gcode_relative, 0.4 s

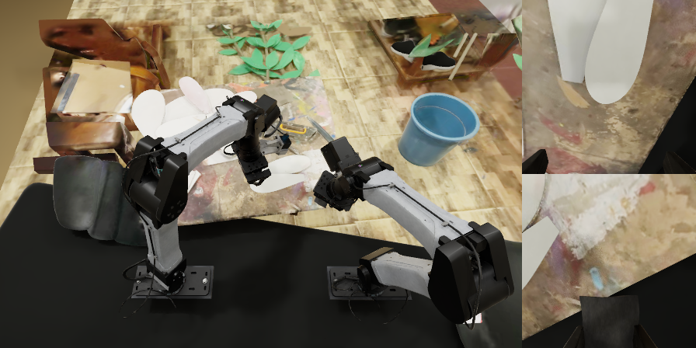R 215 -154 82, 25 16 -95, -46 -85 -27, 37. L 287 50 107, 1 -2 -100, -92 -40 0, 86. Camera -144 6 843, 50 2 -87, 1 -100 -2

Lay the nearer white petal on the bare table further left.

T1 G91 G1 X-0.4 Y0.1 Z-0.2 A0.0 B0.2 C-0.2 S32.3
T2 G91 G1 X3.4 Y-23.9 Z-30.5 A1.1 B1.8 C-6.7 S80.8
